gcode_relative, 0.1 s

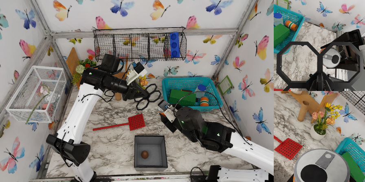R 241 -69 308, 82 38 -43, 55 -73 41, 53. L 276 29 387, -2 -88 -48, -94 -15 31, 7. Camera -132 63 886, 65 -1 -76, -2 -100 -1

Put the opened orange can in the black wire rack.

T1 G91 G1 X0.7 Y1.1 Z0.4 A-0.1 B-0.2 C-0.2 S12.0
T2 G91 G1 X0.4 Y0.0 Z1.6 A0.0 B-0.7 C0.3 S0.0
